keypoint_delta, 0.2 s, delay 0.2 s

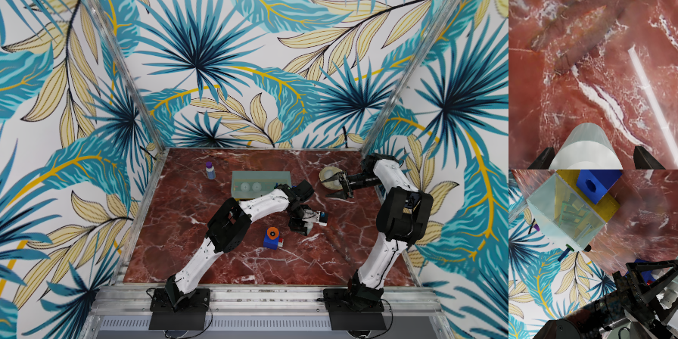R 301 716 472, -86 51 7, 30 60 -74, 55. L 228 841 360, 51 84 -21, -34 -2 -94, 59. Camera 889, 1 78 62, 100 -1 0

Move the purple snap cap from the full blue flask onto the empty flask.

R500500500499498503501503496 L470444511503501499504498508
